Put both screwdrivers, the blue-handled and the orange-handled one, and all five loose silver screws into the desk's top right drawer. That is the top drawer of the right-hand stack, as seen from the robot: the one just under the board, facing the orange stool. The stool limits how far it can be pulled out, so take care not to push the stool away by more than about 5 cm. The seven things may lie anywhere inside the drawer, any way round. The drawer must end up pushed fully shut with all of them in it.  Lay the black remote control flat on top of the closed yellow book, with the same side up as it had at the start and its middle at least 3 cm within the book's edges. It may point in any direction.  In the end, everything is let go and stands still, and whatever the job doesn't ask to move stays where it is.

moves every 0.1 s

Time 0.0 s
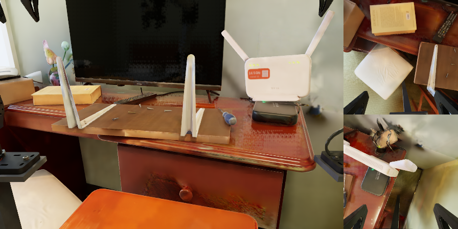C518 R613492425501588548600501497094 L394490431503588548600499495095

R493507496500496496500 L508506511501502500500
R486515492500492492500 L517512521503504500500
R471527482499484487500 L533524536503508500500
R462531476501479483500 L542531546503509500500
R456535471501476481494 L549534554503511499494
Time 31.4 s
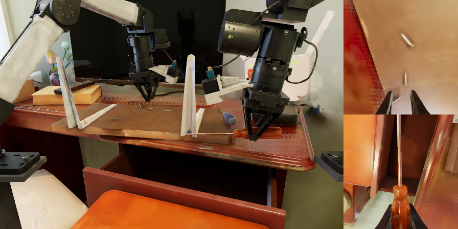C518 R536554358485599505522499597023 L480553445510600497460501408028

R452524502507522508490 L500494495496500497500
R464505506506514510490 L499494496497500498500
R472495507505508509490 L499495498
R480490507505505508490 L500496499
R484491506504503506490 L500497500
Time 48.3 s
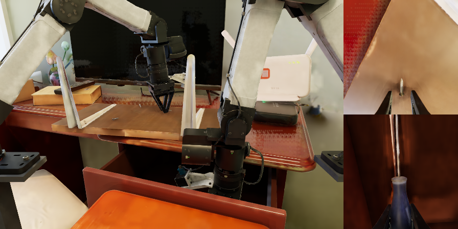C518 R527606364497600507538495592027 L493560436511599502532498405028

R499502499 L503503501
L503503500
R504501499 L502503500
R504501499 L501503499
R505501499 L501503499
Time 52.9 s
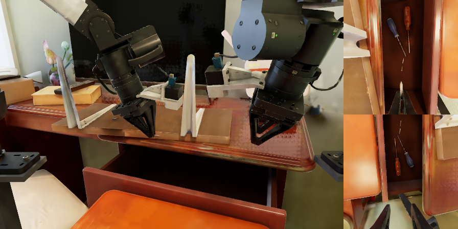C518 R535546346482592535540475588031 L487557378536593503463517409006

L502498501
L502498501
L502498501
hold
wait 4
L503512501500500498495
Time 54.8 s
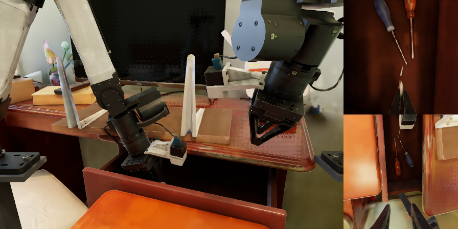C518 R535546346482592535540475588031 L490592380538592505465519408006

L504546514510501495495
L500543511511501496495
L496540509511501498495
L494526505508501499495
L494515503505501499495
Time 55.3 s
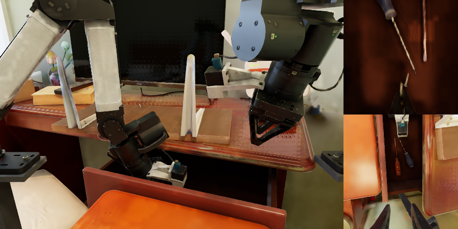C518 R535546346482592535540475588031 L491605384541590514466529411006

L495508501503501499495
L492509500
L489511498501501503495
L487512497500502504495
L487511497500501504495
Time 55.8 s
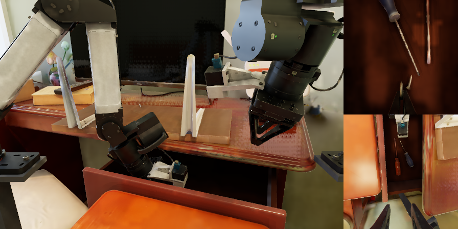C518 R535546346482592535540475588031 L491605385543589515466532411006

L491507498
L496503499
hold
hold
hold
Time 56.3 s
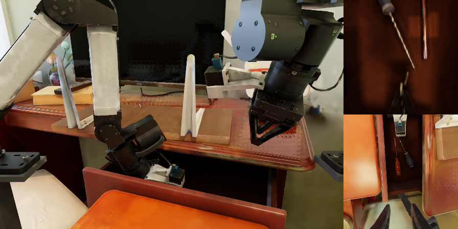C518 R535546346482592535540475588031 L489607385541590515465531412006

hold
L500500500500500500514
L499500500500500500511
L497492493496500501508
L494483485491500503500
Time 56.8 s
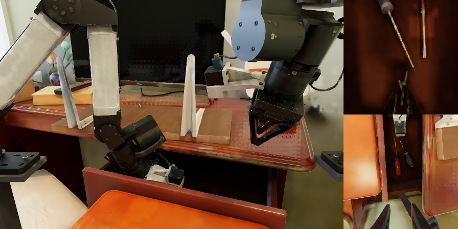C518 R535546346482592535540475588031 L488607384540591515464530411017

L494464483489500504500
L498444482487500503500
L500431485489500501500
L495430487490500503500
L491433490492499505500
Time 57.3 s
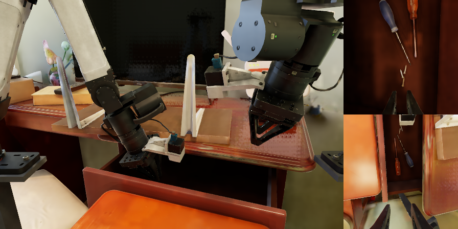C518 R535546346482592535540475588031 L489585381540591507464523410017

L491433492494499505500
L486433493494497505500
L481433495494495505500
L464436501491485507500
L451438507489477508500
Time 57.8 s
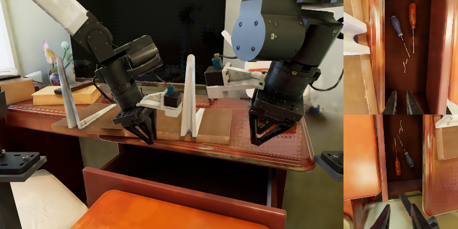C518 R535546346482592535540475588031 L485559381538592507469520407017

L443442522486465510507
L444446531484457511507
L451457540482450512509
L454467543481447512506
L454485544481443513500
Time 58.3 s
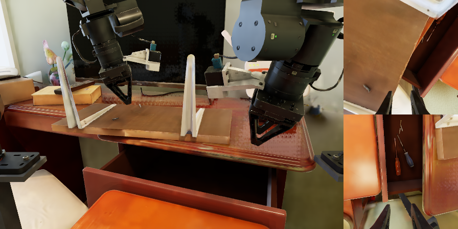C518 R535546346482592535540475588031 L471541398526596511517506402028

L455501544481440514500
L459516540484444512500
L464522540489449510500
L473521528494462507500
L482518521497473505500
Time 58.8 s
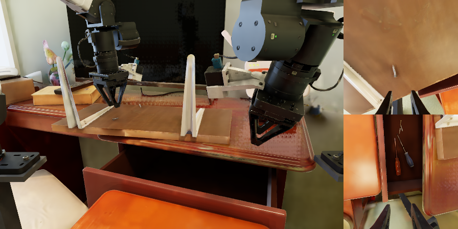C518 R535546346482592535540475588031 L457550416504600502576498435028

L491508512500485502500
L495502507501491501500
L496498503501494501500
L495497501500496501500
L494497500499496501500
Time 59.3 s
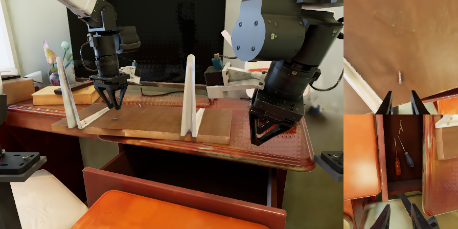C518 R535546346482592535540475588031 L457552419504600504581499441028

L494497500499497501500
L495497500499497501500
L496497499
L498497499
L499497500
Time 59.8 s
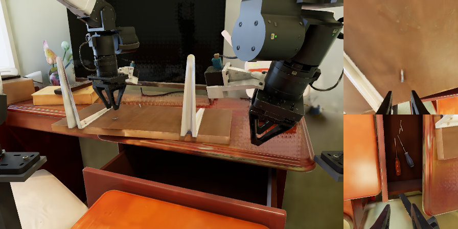C518 R535546346482592535540475588031 L456552419503600502583499444028

L500497501
L501497502
L501497502
L502497502
L501498501
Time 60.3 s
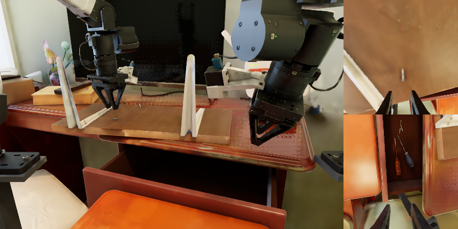C518 R535546346482592535540475588031 L455551419503600502583499444028

L501498501
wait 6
L505510502502501499500
L508521504
L505530500
L499536493498500502500
L496532491497500503500
L498523493497500503500
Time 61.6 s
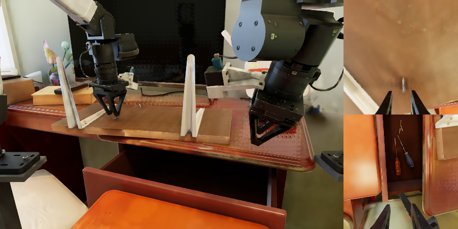C518 R535546346482592535540475588031 L456557419504600504583499444028

L500516496
L499514496498500502500
L498514494497500502500
L498514493497500503500
L498513493497500503500
